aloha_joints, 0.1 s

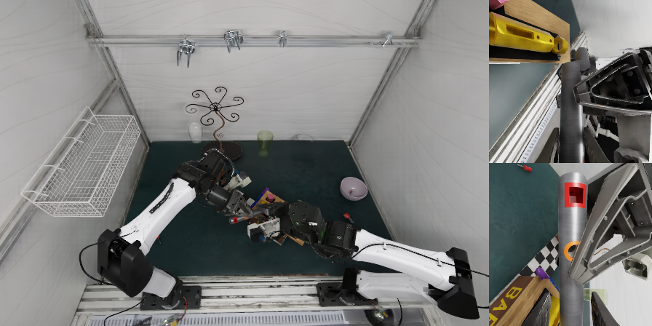R joints 64 61 48 -13 13 -61, 194 0 250, 59 68 -43, 55 4 83, 40. L joints -28 84 78 -68 58 -7, 185 42 260, -28 -82 -50, -36 -40 84, 22. Camera -135 66 887, 64 -2 -76, -2 -100 1
[-0.488, 1.463, 1.359, -1.180, 1.013, -0.117, 0.24, 1.118, 1.073, 0.841, -0.223, 0.223, -1.071, 0.42]

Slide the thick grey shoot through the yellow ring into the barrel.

[-0.490, 1.462, 1.358, -1.180, 1.013, -0.113, 0.00, 1.120, 1.080, 0.841, -0.210, 0.236, -1.073, 0.00]
